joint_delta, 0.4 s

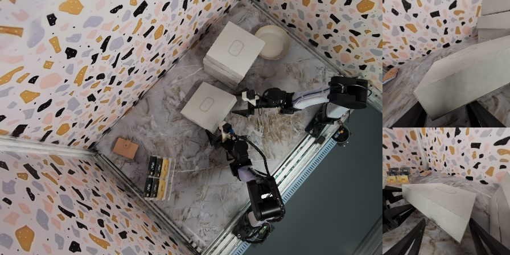R joints 29 104 34 54 -8 2, 386 -66 105, 77 58 -24, 59 -81 -6, 79. L joints -38 111 36 59 -27 9, 397 85 77, 95 -17 -25, -24 -93 -28, 58. Camera 367 282 1164, 10 -13 -99, -79 -62 0

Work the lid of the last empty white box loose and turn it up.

R554409441444635713501 L498502502501489496499
